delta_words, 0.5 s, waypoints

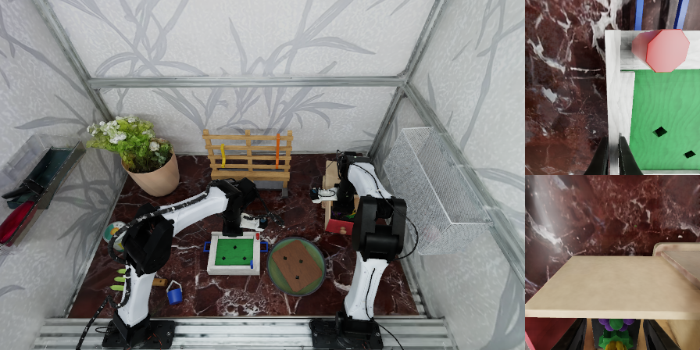R 272 814 496, 0 100 -2, 18 2 98, 49. L -108 841 420, -1 100 0, -1 0 -100, 7. Camera 898, -1 78 63, 100 1 0

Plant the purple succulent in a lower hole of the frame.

R down 8 away 2 tipaway 0 open 1 L close 7
